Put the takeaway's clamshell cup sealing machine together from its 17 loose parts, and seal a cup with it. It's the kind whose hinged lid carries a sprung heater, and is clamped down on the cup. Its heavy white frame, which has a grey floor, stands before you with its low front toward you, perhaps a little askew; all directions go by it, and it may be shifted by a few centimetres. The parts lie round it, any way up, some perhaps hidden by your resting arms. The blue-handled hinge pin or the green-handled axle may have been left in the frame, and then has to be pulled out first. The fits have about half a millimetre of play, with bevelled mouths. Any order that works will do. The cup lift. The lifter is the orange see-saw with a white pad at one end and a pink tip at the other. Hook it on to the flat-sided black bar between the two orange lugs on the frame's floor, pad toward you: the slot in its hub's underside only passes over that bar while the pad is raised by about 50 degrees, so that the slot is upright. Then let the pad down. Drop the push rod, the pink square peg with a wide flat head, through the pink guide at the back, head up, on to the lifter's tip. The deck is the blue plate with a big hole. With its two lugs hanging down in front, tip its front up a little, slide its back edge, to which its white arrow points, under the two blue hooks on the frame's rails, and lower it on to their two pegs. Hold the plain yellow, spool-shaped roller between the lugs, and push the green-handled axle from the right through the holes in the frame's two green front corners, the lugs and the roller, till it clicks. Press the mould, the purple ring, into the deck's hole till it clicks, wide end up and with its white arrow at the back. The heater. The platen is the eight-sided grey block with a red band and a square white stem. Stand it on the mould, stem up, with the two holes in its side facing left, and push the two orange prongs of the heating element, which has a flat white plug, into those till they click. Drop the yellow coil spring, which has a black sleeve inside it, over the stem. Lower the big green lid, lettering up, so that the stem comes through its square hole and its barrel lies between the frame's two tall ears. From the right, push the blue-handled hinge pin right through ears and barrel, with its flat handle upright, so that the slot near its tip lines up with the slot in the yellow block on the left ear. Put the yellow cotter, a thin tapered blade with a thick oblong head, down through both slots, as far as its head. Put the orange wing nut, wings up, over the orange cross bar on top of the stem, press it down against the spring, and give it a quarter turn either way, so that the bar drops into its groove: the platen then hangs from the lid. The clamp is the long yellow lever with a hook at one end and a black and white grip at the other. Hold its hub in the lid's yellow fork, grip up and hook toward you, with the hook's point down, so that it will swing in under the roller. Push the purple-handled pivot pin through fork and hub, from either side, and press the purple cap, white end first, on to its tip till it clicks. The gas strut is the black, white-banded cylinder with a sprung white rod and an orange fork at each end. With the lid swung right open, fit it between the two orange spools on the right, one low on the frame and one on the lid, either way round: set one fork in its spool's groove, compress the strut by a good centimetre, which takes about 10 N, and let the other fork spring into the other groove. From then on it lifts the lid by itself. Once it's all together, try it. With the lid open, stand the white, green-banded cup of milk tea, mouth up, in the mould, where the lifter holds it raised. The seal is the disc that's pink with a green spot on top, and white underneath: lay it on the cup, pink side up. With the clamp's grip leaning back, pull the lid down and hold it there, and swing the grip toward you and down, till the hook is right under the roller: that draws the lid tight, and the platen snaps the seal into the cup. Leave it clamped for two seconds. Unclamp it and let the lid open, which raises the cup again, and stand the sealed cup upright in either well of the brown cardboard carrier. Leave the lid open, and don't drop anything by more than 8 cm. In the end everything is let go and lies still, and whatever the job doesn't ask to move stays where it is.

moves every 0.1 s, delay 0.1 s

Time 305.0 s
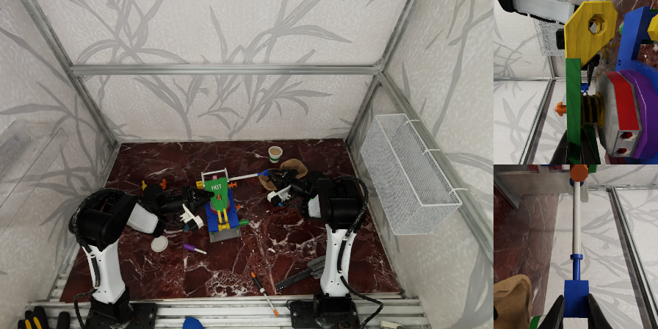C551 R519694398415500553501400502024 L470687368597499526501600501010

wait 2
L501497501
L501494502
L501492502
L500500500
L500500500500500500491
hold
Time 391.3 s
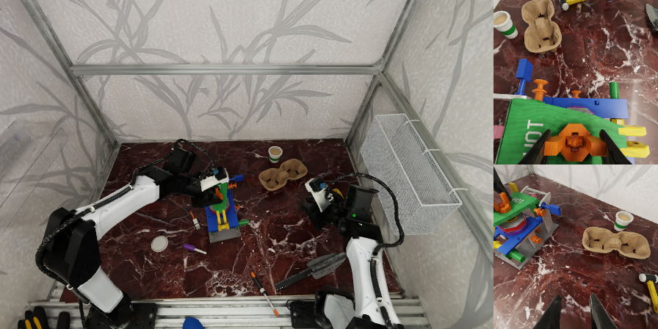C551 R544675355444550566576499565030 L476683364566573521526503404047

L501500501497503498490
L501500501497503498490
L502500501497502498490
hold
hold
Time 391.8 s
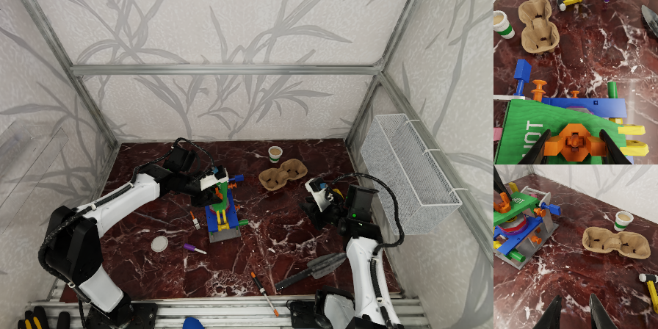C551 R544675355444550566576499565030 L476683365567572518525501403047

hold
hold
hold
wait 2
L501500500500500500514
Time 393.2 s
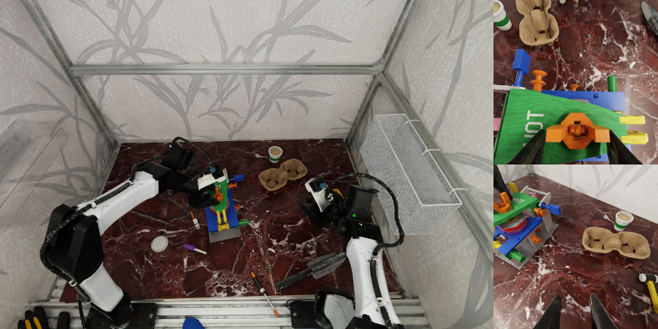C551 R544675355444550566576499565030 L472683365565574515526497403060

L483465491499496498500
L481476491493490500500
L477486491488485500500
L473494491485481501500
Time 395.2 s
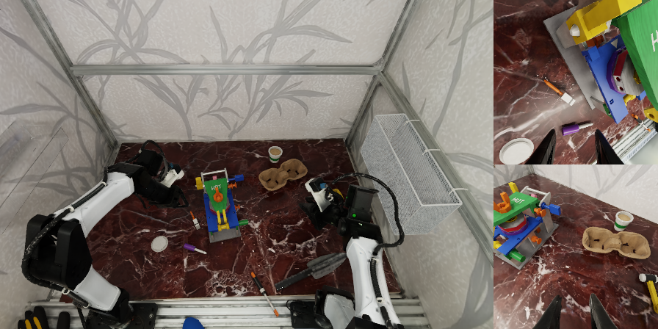C551 R544675355444550566576499565030 L444691359548587511586456475039

L491530491480476506500
L494528491480476506500
L497527490480476506500
L497521491485482505500
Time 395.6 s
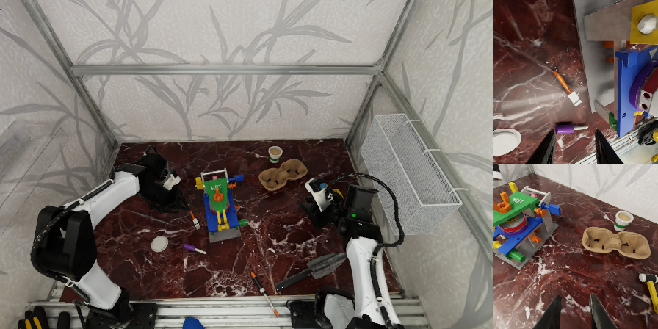C551 R544675355444550566576499565030 L442698358544590504590456507039

L499519491486484505500
L501517492487485505500
L502518492487486505500
L501514493490489505500
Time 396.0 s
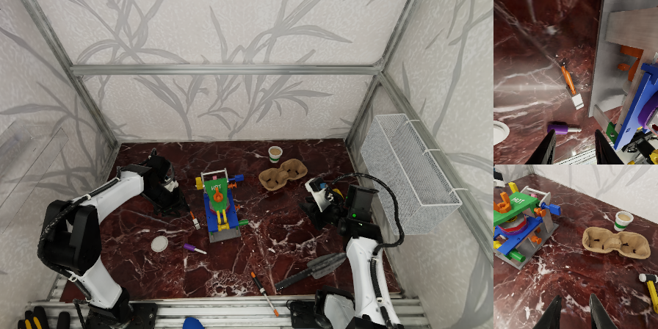C551 R544675355444550566576499565030 L443702357542591499588460527039

L500511495492490504500
L500510495492490504500
L501512495491489504500
L502513494490489505500
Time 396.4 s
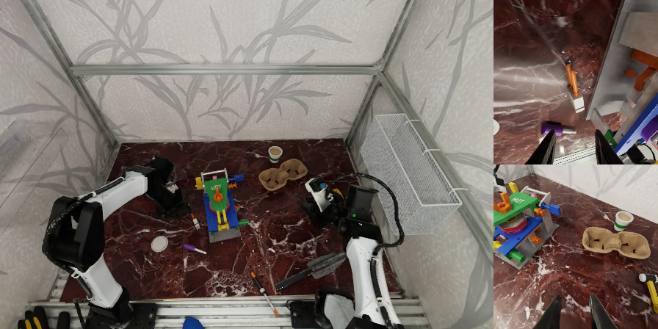C551 R544675355444550566576499565030 L444705356542591496585463538039

L501509495492492504500
L500505496495495504500
L498503497497497503500
L498502496498499503500
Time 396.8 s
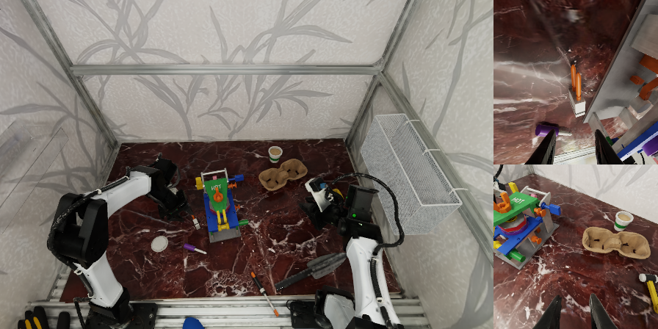C551 R544675355444550566576499565030 L445707356541591494582466547039

L498503496498499503500
L498503496498500503500
L498503496498500503500
L498503496498500503500
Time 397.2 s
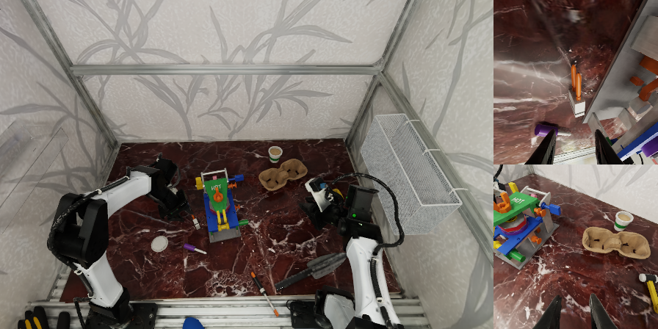C551 R544675355444550566576499565030 L445707356540591494582467547039

L498502497
L498501498
L499500499
hold
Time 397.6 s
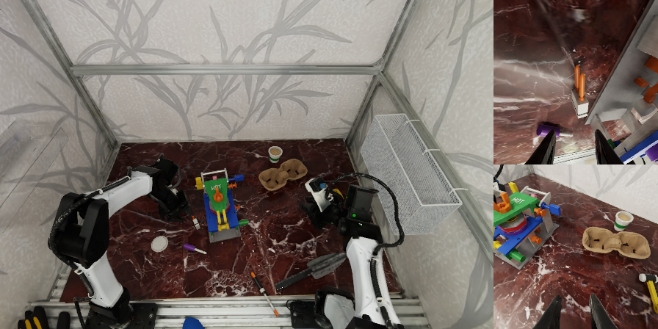C551 R544675355444550566576499565030 L445708356538592493582469548039

hold
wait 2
L504508499
L507515498
L509520497
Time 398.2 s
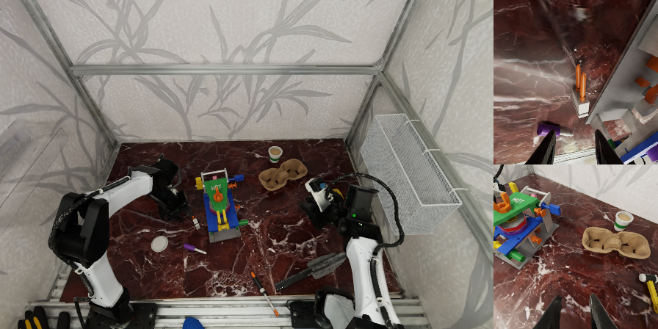C551 R544675355444550566576499565030 L445708355538592492582470548039

L507518496499500499500
L505517497
L504514498
L505514497
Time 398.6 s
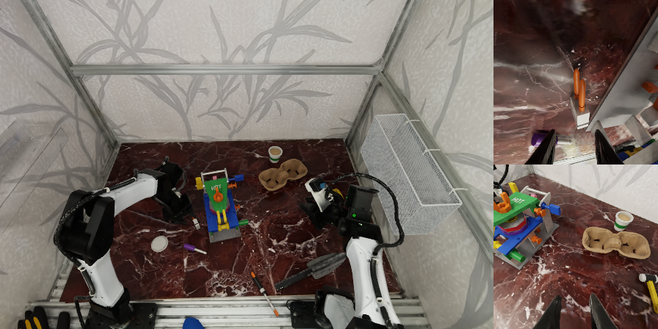C551 R544675355444550566576499565030 L447712355538592492583470548039

L504514496
L504513497
L504513496
L504513496
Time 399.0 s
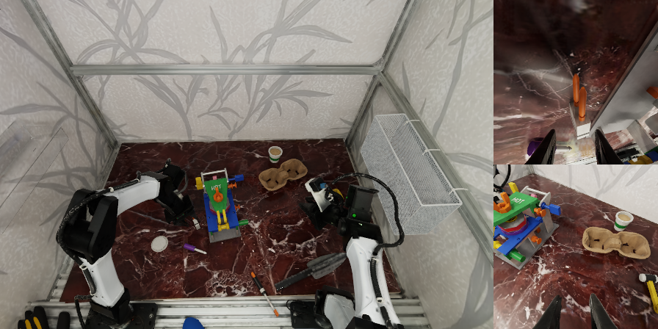C551 R544675355444550566576499565030 L449715355538592492583470548039

L503511496
L501508497
L500506497
L500505496
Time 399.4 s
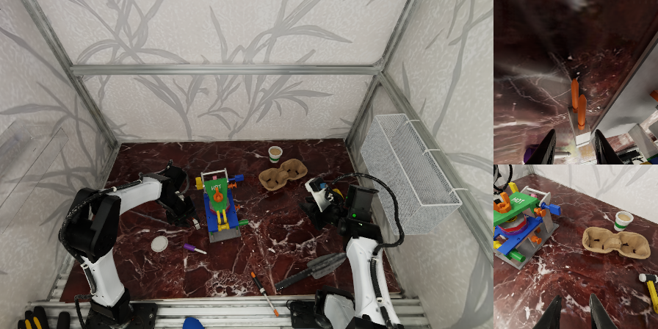C551 R544675355444550566576499565030 L449717355538592492582470548039

L500505496
L500505495
L500504496
L501502498
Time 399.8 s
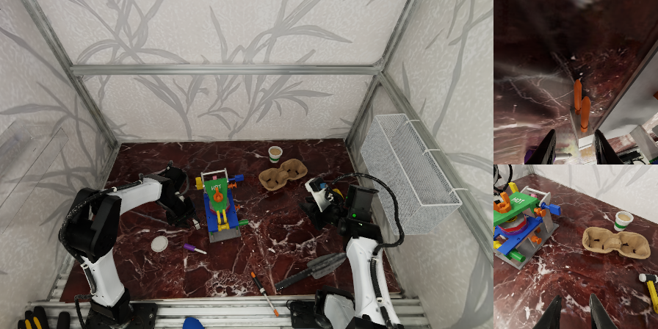C551 R544674355444550566576499565030 L449718354538592492582470548039

hold
hold
L501500499500500499462
L501500498500500499462
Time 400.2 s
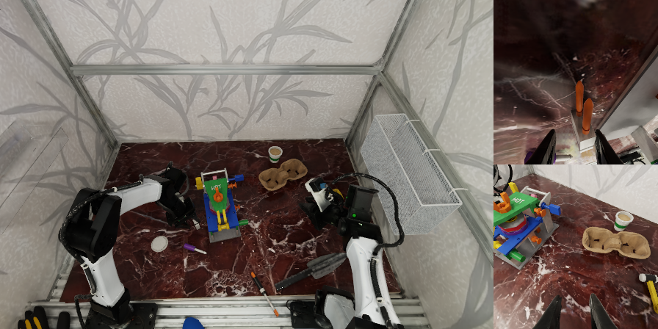C551 R544674355444550566576499565030 L449718354538592492582470548027

L501499498499500499484
L499499499499500500488
L499499499499500500488
L499499499500500501488
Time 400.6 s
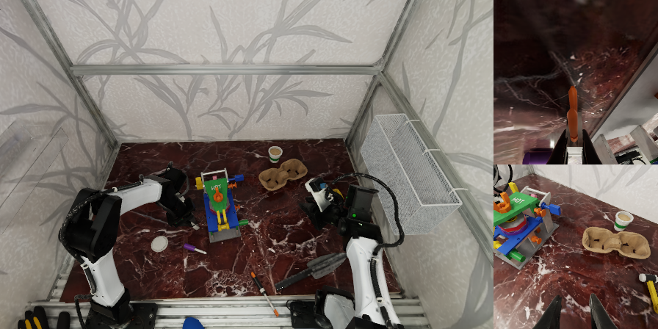C551 R544674355444550566576499565030 L450718354539592492582469548013

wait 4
L495492499
L490486498
L483478498501502497490
L478470502504504494490
L471471514507507488490
L469474522509511484490
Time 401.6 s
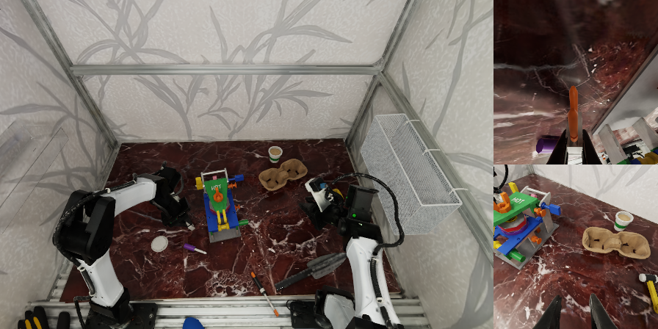C551 R544674355444550566576499565030 L446716353540591490582470549013

L481481520508511486490
L483487523508513485490
L483494522506514485490
L483496522505513485490
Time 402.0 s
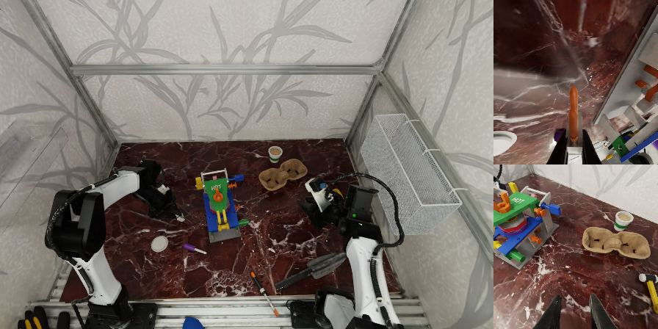C551 R544674355444550566576499565030 L436710359550586493580456540013

L481496522506511486490
L487495518507511486490
L490496515506511486490
L491497513505509488490
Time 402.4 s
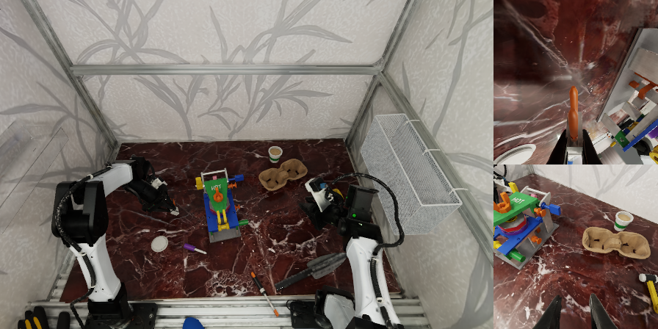C551 R544674355444550566576499565030 L429711366559580491578446531013

L494497510504507490490
L497498507504505491490
L499500505504504491490
L498502505503504492490
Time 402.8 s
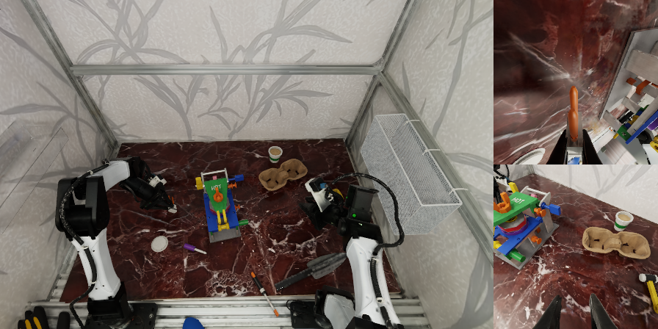C551 R544674355444550566576499565030 L427711368563577489576441525013

L497504506503503492490
L497504508503503492490
L498503507503502493490
L499500507503502494490
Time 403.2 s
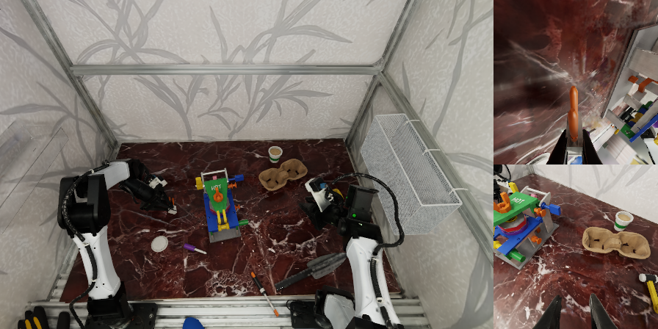C551 R544674355444550566576499565030 L426714368566574488574437522013

L500497505503501495490
L500496506503500495490
L500496505502500496490
L499496505502500496490
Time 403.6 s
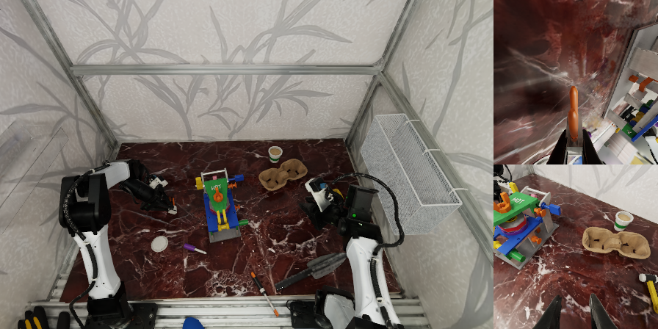C551 R544674355444550566576499565030 L426715369567573488574436520013

L499496505502499496490
L499497504501499497490
L500498502
hold
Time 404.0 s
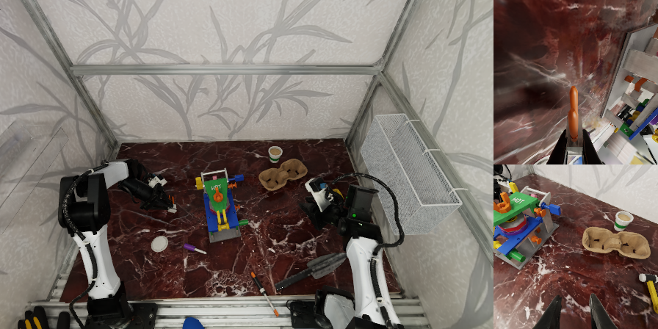C551 R544674355444550566576499565030 L426714370569571489572433520013

hold
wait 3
L499507501
L498513502
L498516502
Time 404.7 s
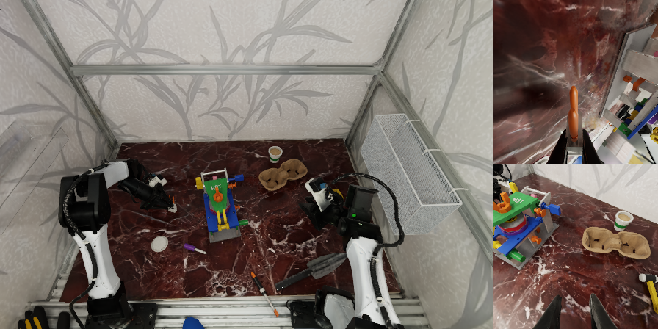C551 R544674355444550566576499565030 L426714370570571489571433520013

L498515502
L498510503
L498506502
L499505500
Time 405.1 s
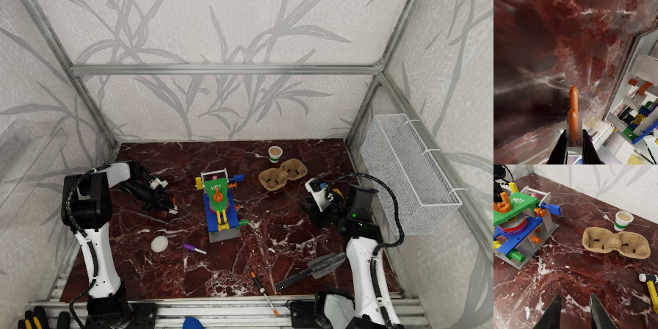C551 R544674355444550566576499565030 L426717370570571488571433520013

L499505499
L499504499501499501514
L499504499500499501514
L498502498500499500512
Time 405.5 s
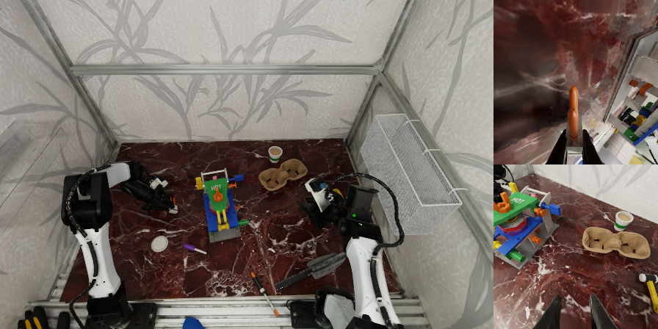C551 R544674355444550566576499565030 L426718370570571489571433520020

L498499499
L493493500
L488486501
L485480501
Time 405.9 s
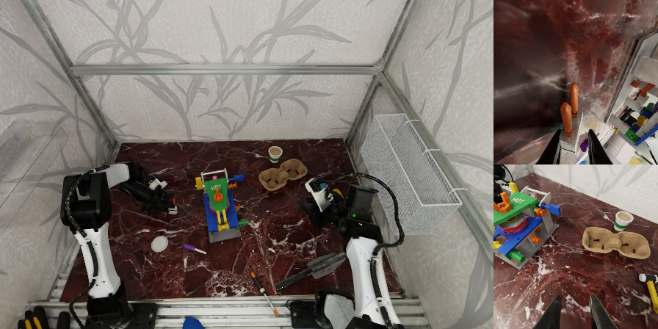C551 R544674355444550566576499565030 L425718370570571490571433520026

L483475503
L490474500504500505500
L495474497506499509500
L500477493511497514529
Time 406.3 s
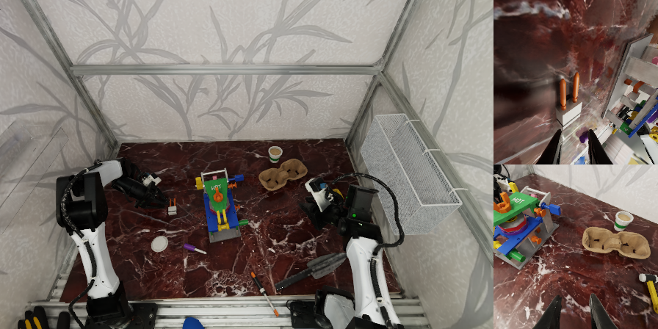C551 R544674355444550566576499565030 L420714372571570492570432521026

L501479495516494519529
L502486496518493521515
L502492501520492523500
L501497504521490523500
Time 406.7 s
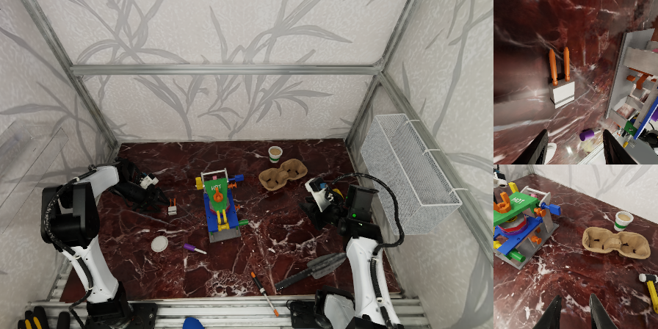C551 R544674355444550566576499565030 L422709366560580502578440518054

L499498504522489523500
L499497507523488523500
L498494509524488523500
L498494511525487523500
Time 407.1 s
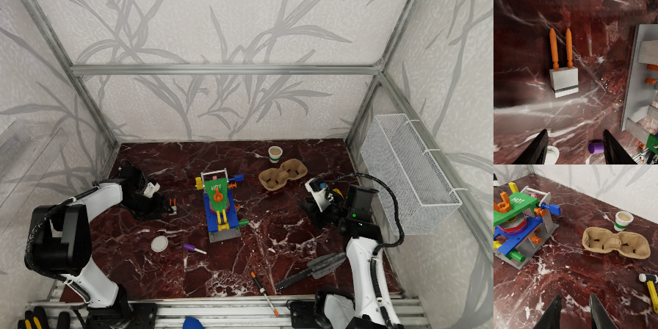C551 R544674355444550566576499565030 L425711360543589517588454515054

L497493511526487523500
L496492511527486522500
L496490513527485522500
L495488515528485521500
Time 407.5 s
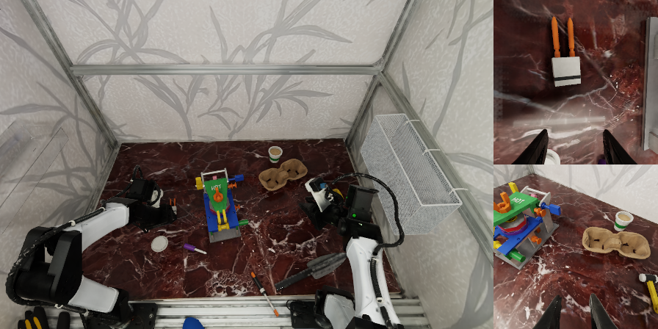C551 R544674355444550566576499565030 L427713355524592532595471513054

L495487518528485520500
L492485520524486515500
L491483522524486514500
L492483522526486513500
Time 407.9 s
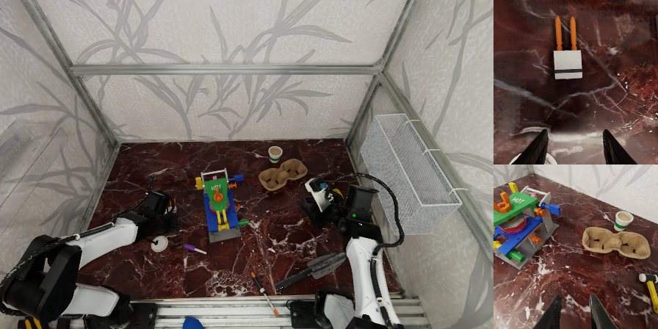C551 R544674355444550566576499565030 L429716353507589544598485514054

L493486520525487514500
L493487521524488513500
L491486524522488511500
L492485521519489508500
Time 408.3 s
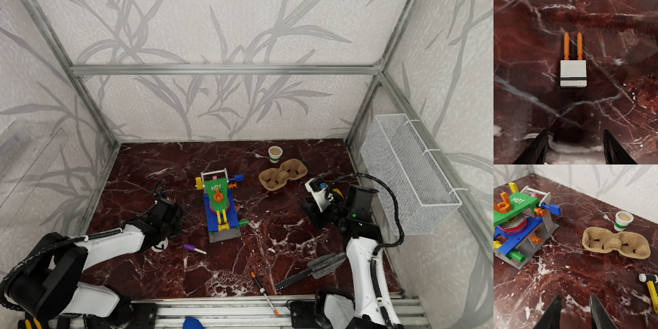C551 R544674355444550566576499565030 L428717355491582557598497519054

L493484517516491505500
L495483515513493502500
L496485513511494501500
L496486511510495501500
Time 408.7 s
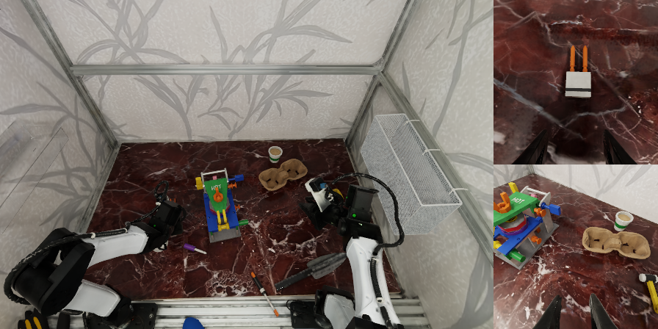C551 R544674355444550566576499565030 L427717357486577562597500523054

L496487510510495501500
L497488509508496501500
L498490506506497501500
L499493504504498501500
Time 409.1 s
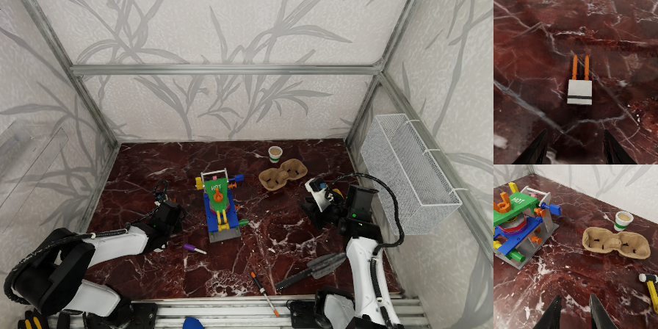C551 R544674355444550566576499565030 L426715359483574565597499525054

L500495503
L500496502
L500497501
L501498500
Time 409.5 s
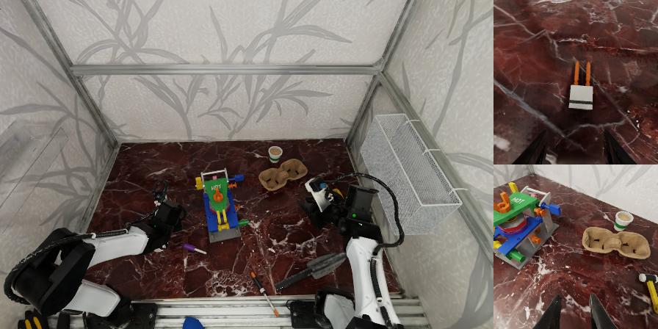C551 R544674355444550566576499565030 L426714360481571567596500527054

L501498500
hold
hold
hold
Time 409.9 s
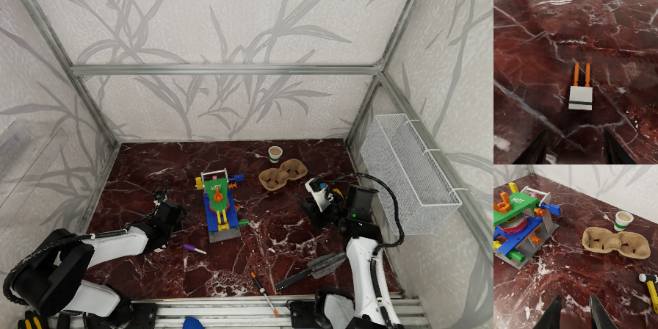C551 R544674355444550566576499565030 L426713360481571568596499527054

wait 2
L500506507500503500500
L500510514500505500500
L501514518500506500500
L501514515500506500500
L503511514501506499500
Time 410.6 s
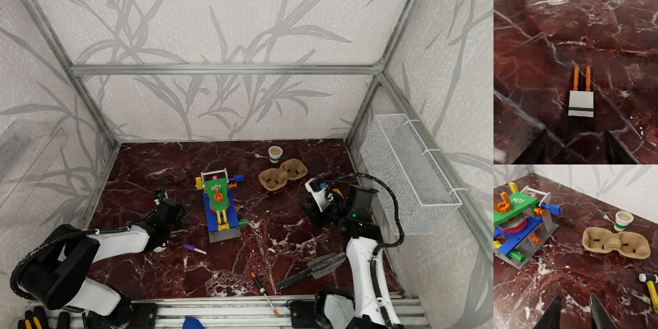C551 R544674355444550566576499565030 L425716362482571568597500525054

L504507514502505498500
L503509513501504498500
L502510511500504499500
L502509511500503499500
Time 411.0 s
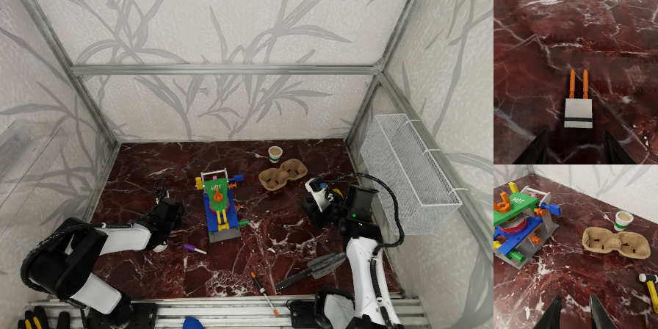C551 R544674355444550566576499565030 L425717365484571569597500523054

L502509512500503499500
L502508513
L503505511501502498500
L503503509501502498500
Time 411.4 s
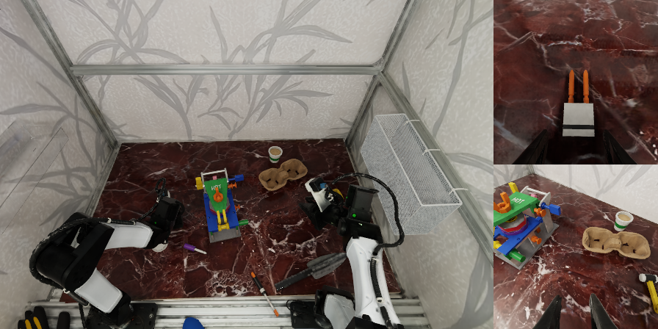C551 R544674355444550566576499565030 L425720367485571568598501521054

L503502507
L502502506
L502503506
L502503506
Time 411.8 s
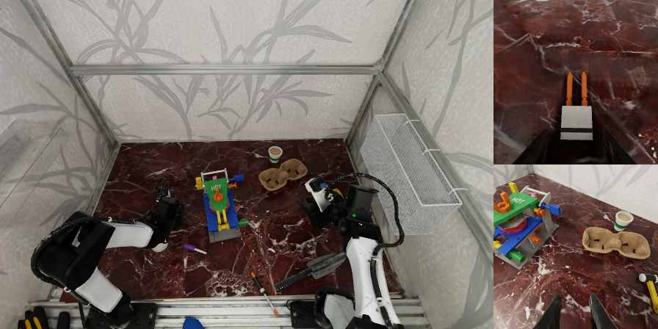C551 R544674355444550566576499565030 L425720368485571569598500521054

L502502505
L502501503
hold
hold
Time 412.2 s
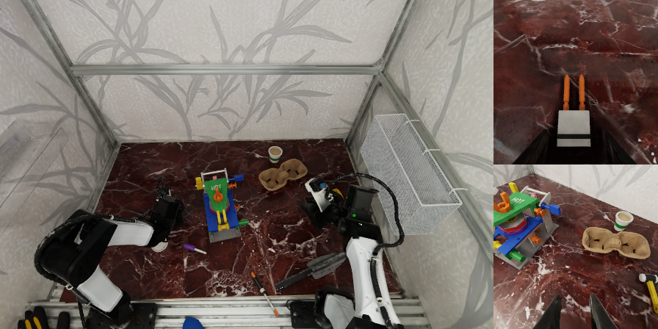C551 R544674355444550566576499565030 L425721369487571569598499520054

hold
L499501499500500500460
L499500499500500500460
L499501499500500500465
